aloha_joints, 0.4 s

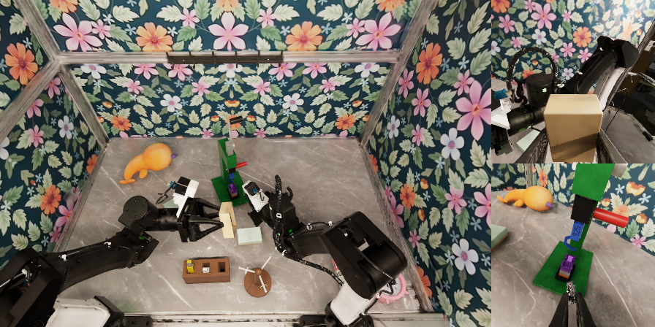R joints 32 95 31 47 -3 -13, 363 -69 125, 78 55 -30, 62 -76 20, 7. L joints -33 78 30 63 59 -35, 198 5 285, -4 -99 12, -92 8 37, 46. Camera -125 -60 885, 64 0 -77, -1 -100 -1
[-0.570, 1.365, 0.515, 1.093, 1.038, -0.603, 0.50, 0.557, 1.664, 0.533, 0.822, -0.058, -0.231, 0.08]

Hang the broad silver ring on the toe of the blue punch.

[-0.570, 1.365, 0.515, 1.094, 1.038, -0.603, 0.46, 0.637, 1.981, 0.781, 0.917, 0.246, 0.062, 0.01]
